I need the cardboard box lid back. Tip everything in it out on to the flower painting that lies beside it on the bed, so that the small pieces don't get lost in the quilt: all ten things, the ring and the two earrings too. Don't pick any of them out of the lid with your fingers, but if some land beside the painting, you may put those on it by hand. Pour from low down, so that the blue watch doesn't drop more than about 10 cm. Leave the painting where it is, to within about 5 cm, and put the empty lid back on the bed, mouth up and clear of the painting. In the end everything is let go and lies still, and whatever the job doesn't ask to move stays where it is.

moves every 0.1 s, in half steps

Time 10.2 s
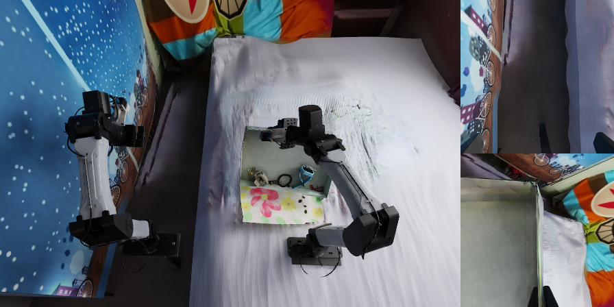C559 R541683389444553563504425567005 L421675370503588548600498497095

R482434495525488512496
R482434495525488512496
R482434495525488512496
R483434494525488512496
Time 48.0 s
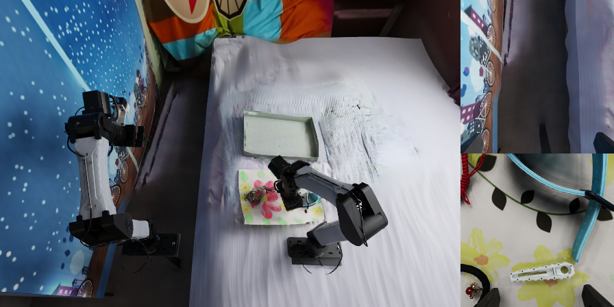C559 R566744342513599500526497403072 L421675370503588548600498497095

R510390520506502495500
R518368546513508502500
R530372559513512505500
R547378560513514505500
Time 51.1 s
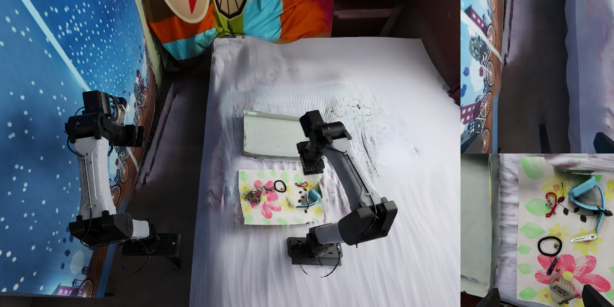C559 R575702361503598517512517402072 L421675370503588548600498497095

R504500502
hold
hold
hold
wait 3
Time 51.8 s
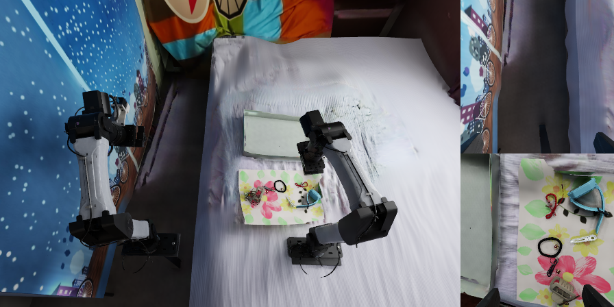C559 R575702361504598518512517402072 L421675370503588548600498497095

hold
hold
hold
hold
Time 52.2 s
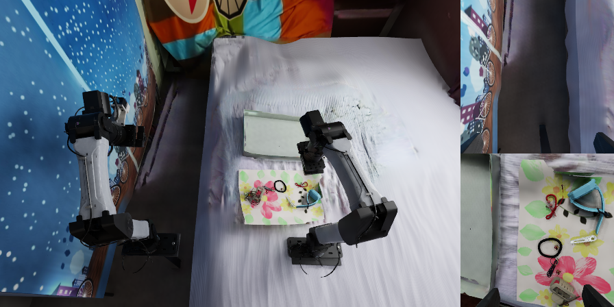C559 R575702361504598518512517402072 L421675370503588548600498497095

hold
hold
hold
hold
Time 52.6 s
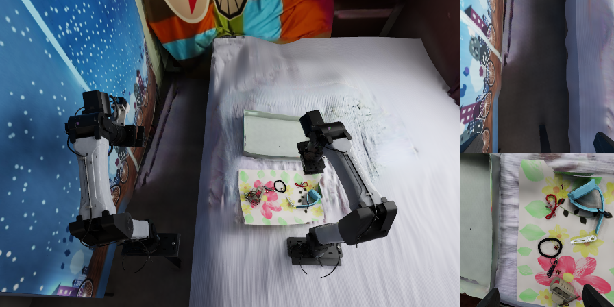C559 R575702361504598518512517402072 L421675370503588548600498497095

done
